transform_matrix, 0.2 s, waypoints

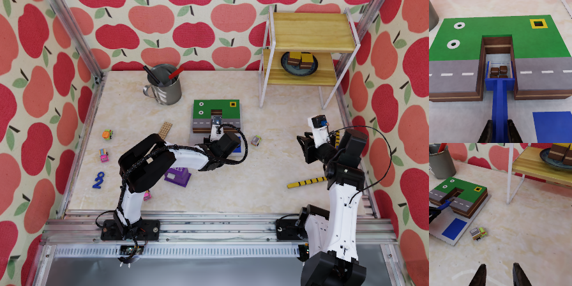R 260 -288 215, 80 37 -47, 41 -91 0, 27. L 360 0 56, 83 -1 -56, -2 -100 -2, 16. Camera -177 -2 968, 48 1 -87, 0 -100 -1
right matrix: 0.431 0.413 0.802 0.260 0.193 -0.911 0.365 -0.288 0.881 -0.002 -0.472 0.215; gripper: 0.027
left matrix: 0.557 -0.025 0.830 0.360 -0.027 -1.000 -0.012 0.000 0.830 -0.015 -0.557 0.056; gripper: 0.016

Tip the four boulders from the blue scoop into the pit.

right matrix: 0.431 0.413 0.802 0.260 0.193 -0.911 0.365 -0.287 0.881 -0.003 -0.472 0.215; gripper: 0.028
left matrix: 0.552 -0.009 0.834 0.363 -0.006 -1.000 -0.007 0.003 0.834 -0.001 -0.552 0.066; gripper: 0.000
